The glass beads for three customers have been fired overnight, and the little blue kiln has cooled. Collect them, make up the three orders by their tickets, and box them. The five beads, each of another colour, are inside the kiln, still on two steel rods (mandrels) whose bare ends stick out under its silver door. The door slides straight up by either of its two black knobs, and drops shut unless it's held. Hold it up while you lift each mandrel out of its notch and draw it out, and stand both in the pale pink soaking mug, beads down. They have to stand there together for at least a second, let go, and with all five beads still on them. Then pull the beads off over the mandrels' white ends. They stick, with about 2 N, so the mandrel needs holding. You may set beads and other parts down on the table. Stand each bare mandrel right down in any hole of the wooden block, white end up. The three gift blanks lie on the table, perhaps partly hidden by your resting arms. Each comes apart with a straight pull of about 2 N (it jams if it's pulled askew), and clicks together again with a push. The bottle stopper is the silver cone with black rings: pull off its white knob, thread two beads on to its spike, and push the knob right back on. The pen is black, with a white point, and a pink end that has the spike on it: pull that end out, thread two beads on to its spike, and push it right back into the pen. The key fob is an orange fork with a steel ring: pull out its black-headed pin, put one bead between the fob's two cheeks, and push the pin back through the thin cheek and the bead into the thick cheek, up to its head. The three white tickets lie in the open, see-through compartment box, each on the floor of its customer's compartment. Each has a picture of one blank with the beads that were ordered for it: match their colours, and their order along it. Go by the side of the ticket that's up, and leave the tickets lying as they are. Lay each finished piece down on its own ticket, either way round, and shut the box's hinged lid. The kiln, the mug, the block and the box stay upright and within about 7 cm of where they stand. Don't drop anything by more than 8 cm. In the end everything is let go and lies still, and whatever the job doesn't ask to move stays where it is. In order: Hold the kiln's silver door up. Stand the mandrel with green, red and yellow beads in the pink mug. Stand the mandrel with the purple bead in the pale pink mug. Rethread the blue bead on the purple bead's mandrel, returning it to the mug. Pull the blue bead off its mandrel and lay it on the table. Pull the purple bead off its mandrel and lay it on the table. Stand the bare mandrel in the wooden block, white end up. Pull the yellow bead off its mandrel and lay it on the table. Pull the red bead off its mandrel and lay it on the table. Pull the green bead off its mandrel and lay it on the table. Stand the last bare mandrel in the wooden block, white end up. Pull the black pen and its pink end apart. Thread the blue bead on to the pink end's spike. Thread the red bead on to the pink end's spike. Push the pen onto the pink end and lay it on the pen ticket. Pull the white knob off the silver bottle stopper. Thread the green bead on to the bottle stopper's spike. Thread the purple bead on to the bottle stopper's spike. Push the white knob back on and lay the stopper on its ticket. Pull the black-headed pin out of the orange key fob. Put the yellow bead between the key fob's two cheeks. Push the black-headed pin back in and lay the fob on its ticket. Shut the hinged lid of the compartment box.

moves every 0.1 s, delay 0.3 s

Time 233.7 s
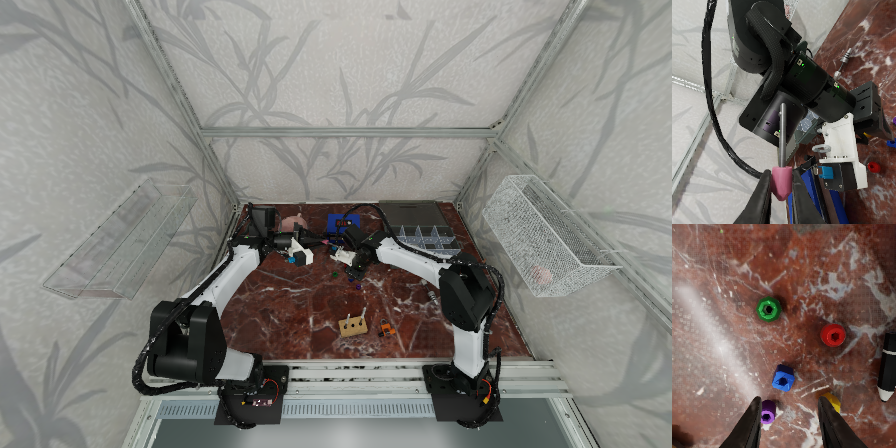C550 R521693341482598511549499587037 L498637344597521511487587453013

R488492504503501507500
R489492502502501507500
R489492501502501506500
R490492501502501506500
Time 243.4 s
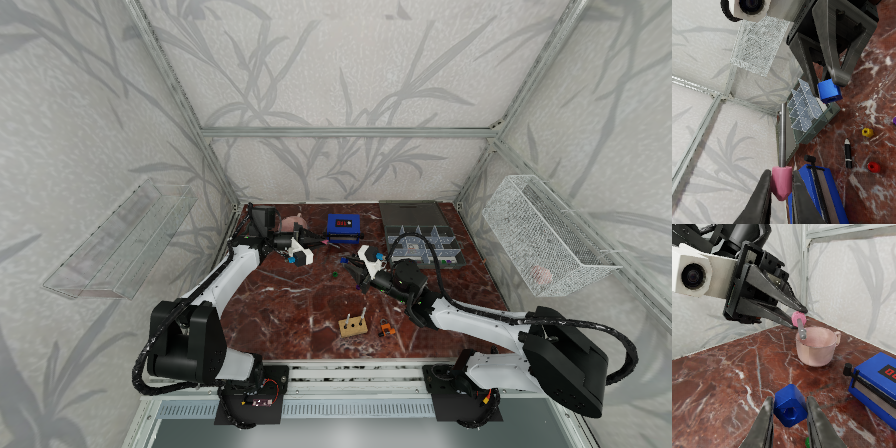C550 R511643332417506555555504583021 L498637344597521511487587453013

R502465505506503510490
R502465505506503510490
R502468504506503509490
R502476502505502507490
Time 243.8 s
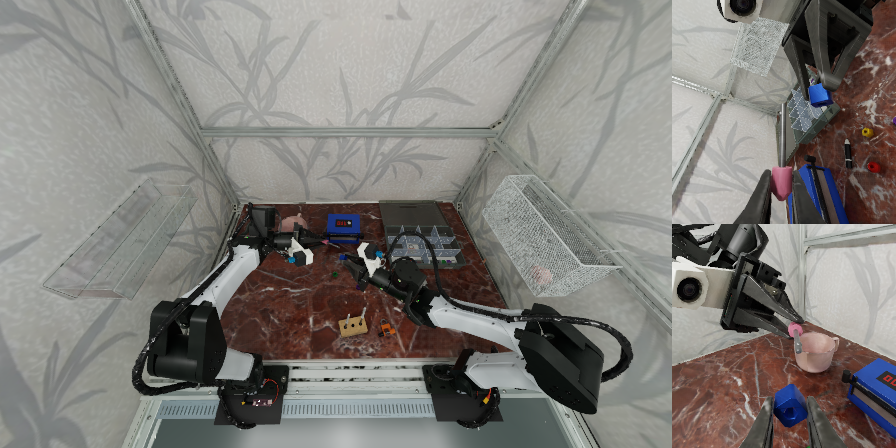C550 R511641332417503556556505583021 L498637344597521511487587453013

R502485500503501504490
R502491500502501502490
R501494499
R500497499
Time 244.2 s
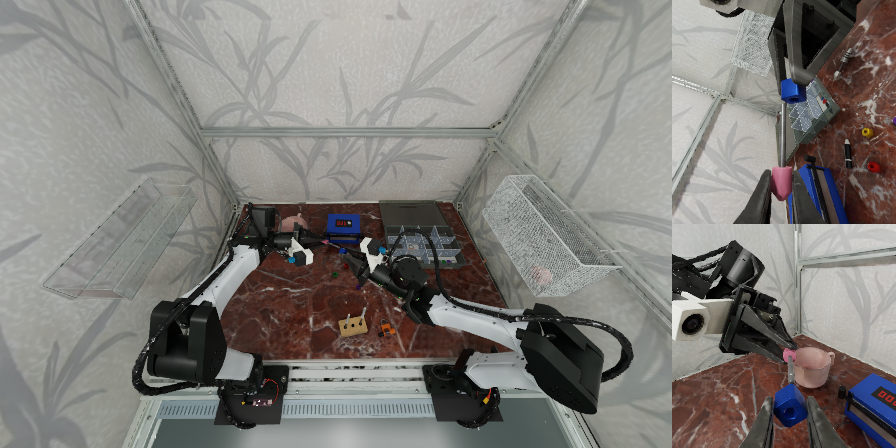C550 R511635334419495558558505581021 L498637344597521511487587453013

hold
hold
R499502499
R499502499
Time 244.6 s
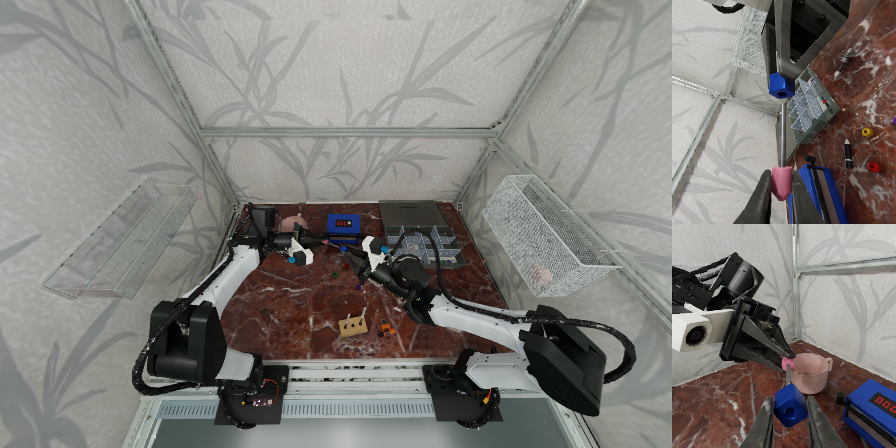C550 R511633334419493559558505581021 L498637344597521511487587453013

R499502499
R499502499
R499502499
R500502499
R500502500
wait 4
L500499500
hold
L500498500
L500498501
L500497501
L500497501
L500497501
L500497501
L500497501
L500497501
L500497501
L500498501
hold
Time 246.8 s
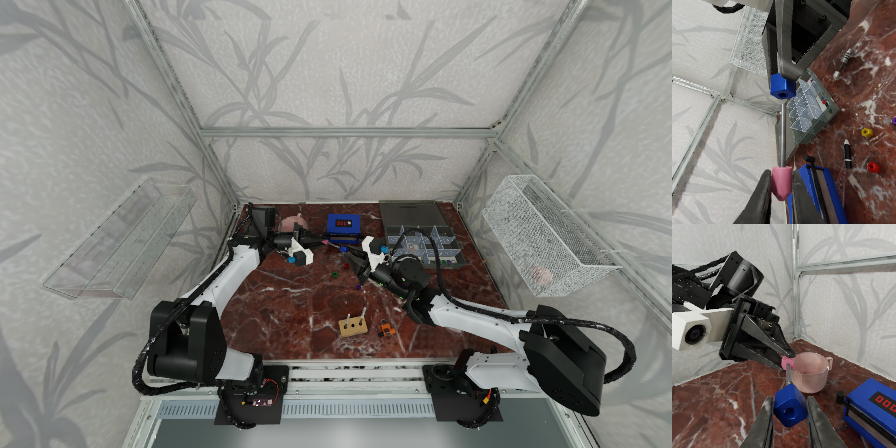C550 R511633334419494559558505581021 L498637344597521511487587453013

hold
hold
hold
hold
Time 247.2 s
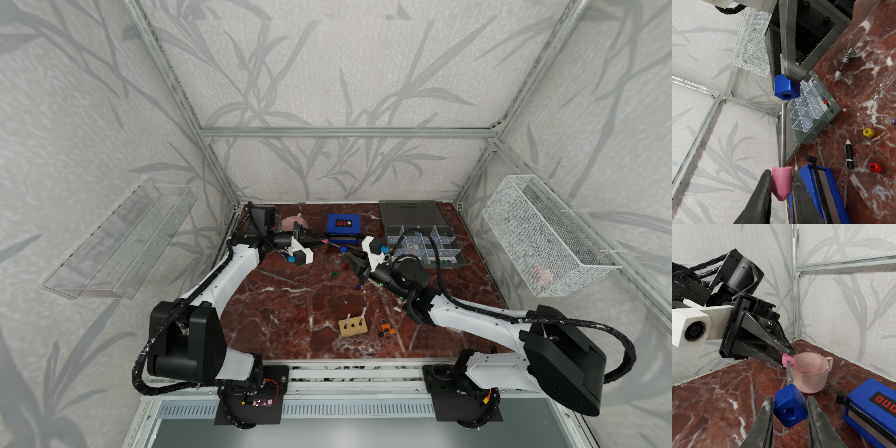C550 R511633334419494559558505581021 L498636344597521511487587453013

hold
L502500498
L505500497501502500490
L505500496
L507500495
L508500495500502500490
L507500495
L506500495500502500490
L506500495
L506500495500502500490
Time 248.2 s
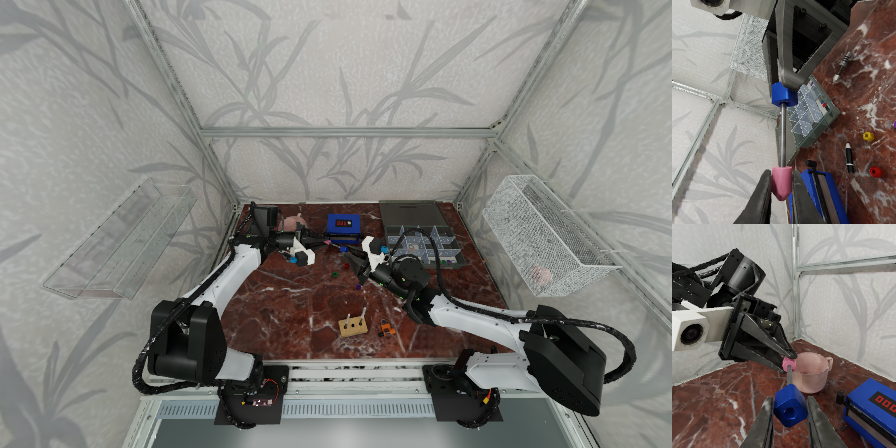C550 R511633334419494559558505581021 L500636343597521509486587454013

L505500496
L502500498
R497501501 L501500499
R495501503 L501500499
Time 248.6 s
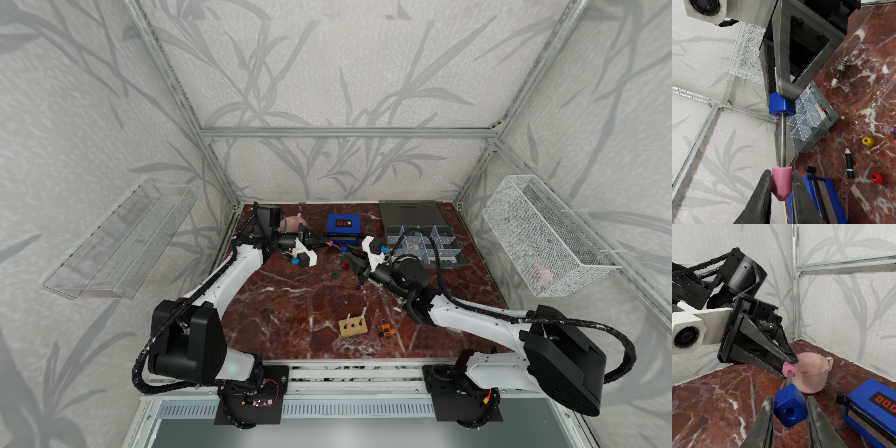C550 R511633334419494559558505581021 L502636342598521507485587454013

R494502503 L501500498
R492502505
R490502505
R491502505
R490502505
R490502505
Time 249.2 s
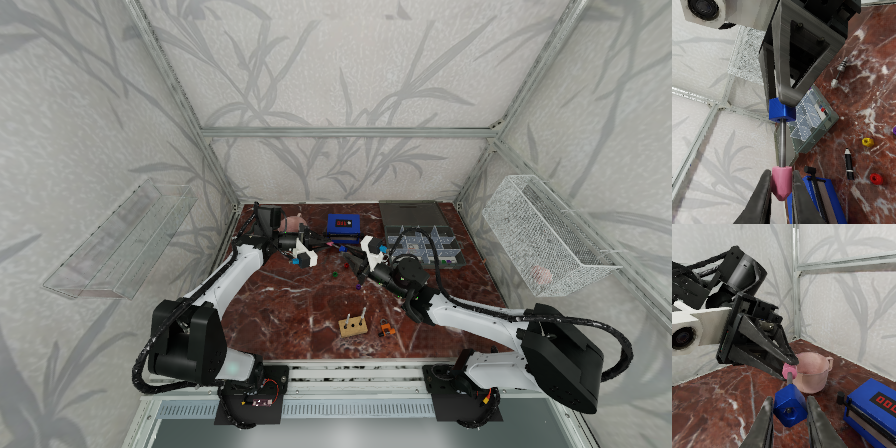C550 R510634335419494559558505581021 L502636342598521507485587454013

R490502505
R491502505
R490501504
R491501504
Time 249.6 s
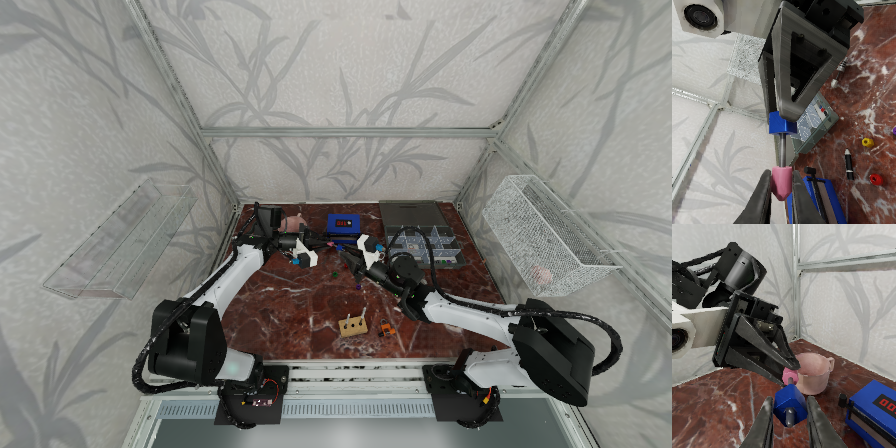C550 R508635336419494559558505581021 L502636342598521507484587454013

R492501503
R494500501
R495500501
R496500500
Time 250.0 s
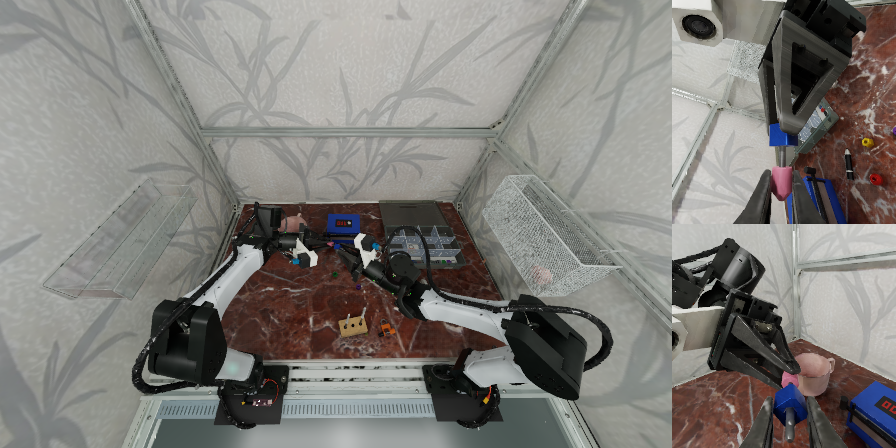C550 R506635337419494559559505581021 L502636342598521507484587454013

R496500500
R496500500
R497500500
hold
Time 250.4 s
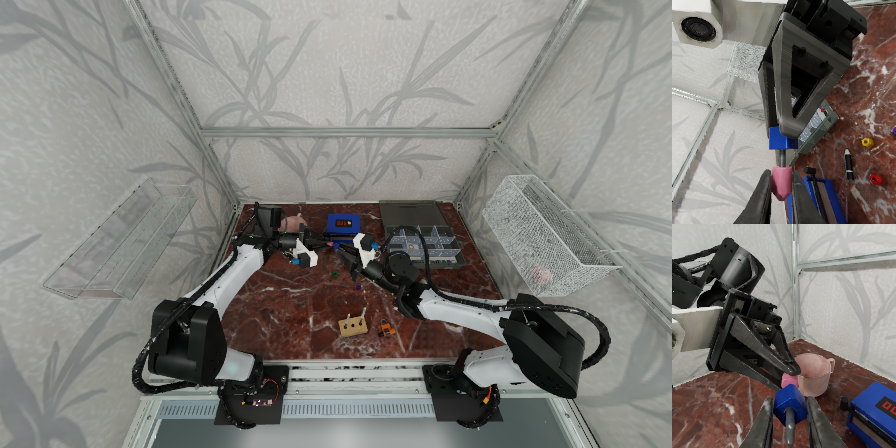C550 R506635337419494559559505581021 L502637342598521507484587454013

hold
hold
hold
hold
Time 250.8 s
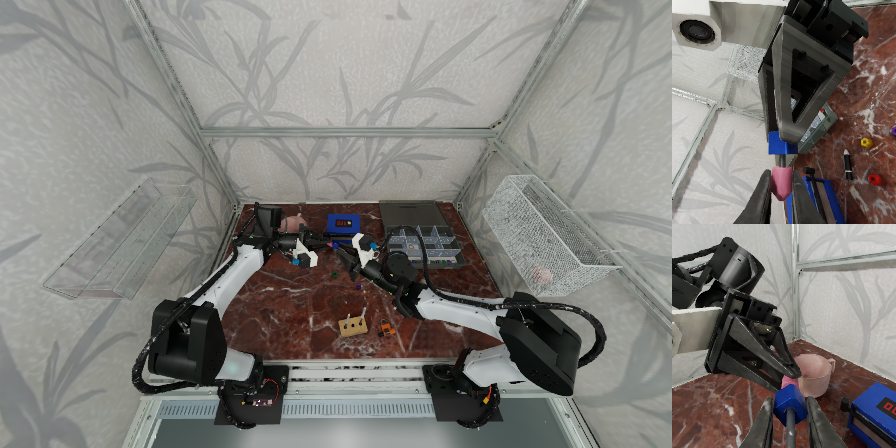C550 R505635338420494559559505581021 L502637341598521507484587454013

hold
R500500500500499500508
hold
R500500500500499500517
R500500500500500500516
R514499491500500500511
R527497483
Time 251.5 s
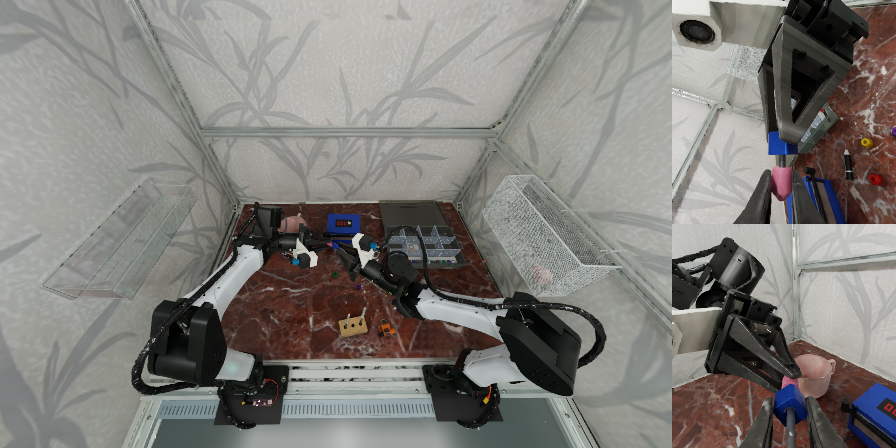C550 R505635337419494559559505581027 L502637341598521507484587454013

R538499477499500499500
R542500477497500497500
R533519500490499487500
R522540520483498476500
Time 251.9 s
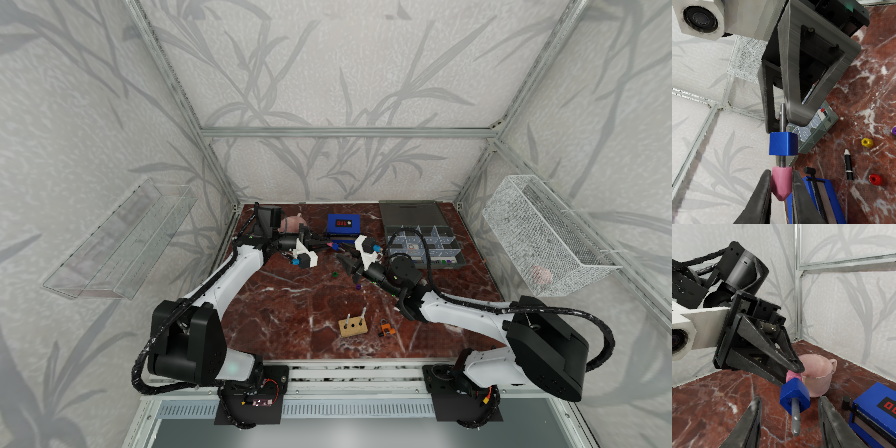C550 R510633333419492558558505582037 L502637341598521507484587454013

R509565539475496465500
R501575544470494459500
R498587538468492455500
R502595528467491452500
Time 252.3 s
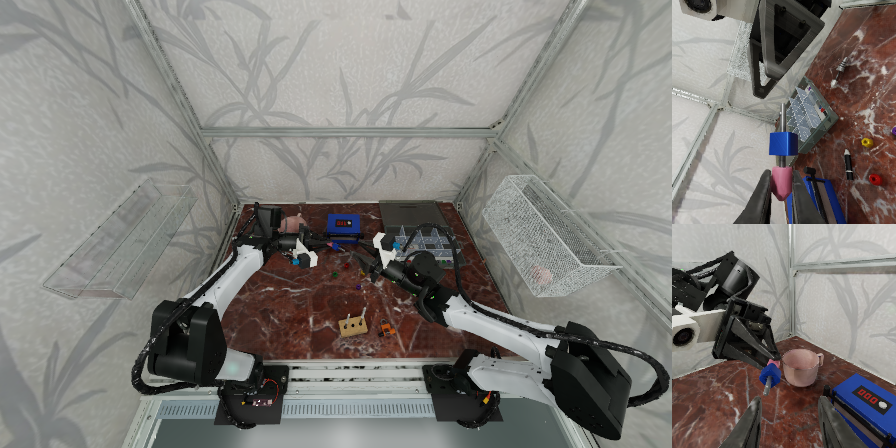C550 R519633339420505559559502580037 L502637341598521507484587454013

R505599513467491451500
R509599504467491450500
R513599492468491449500
R516597484469492448500
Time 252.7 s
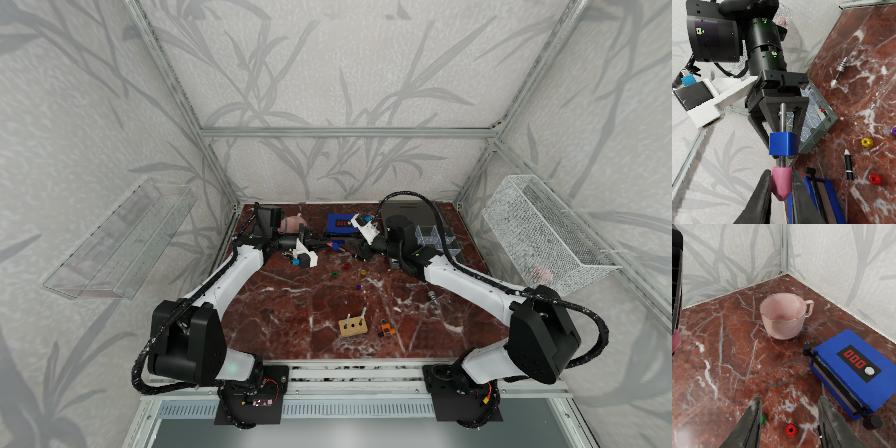C550 R514655358430555546554499584037 L502637341598521507484587454013

R517588475472493453500
R518577471475495457500
R523558472481497469500
R525543476487499479500
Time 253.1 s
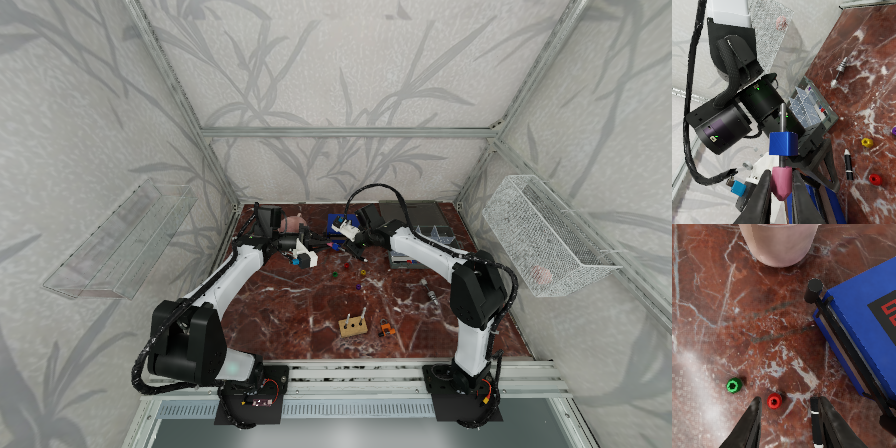C550 R511678362454585527548498588037 L502637341598521507484587454013

R526526479491500486500
R521517483493501490500
R520515484493501491500
R519515483492501492500
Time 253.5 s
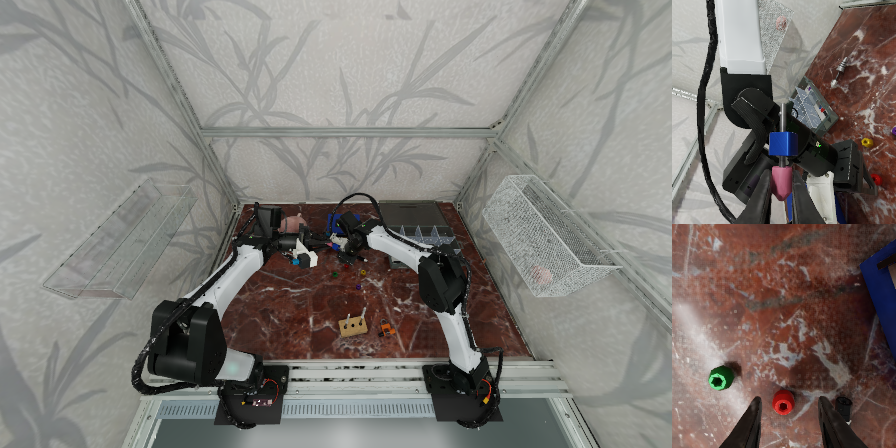C550 R512690359471594517545497589037 L502637341598521507484587454013

R518515483492500492500
R518515483492500492500
R516513484493500493500
R512509488495500495500
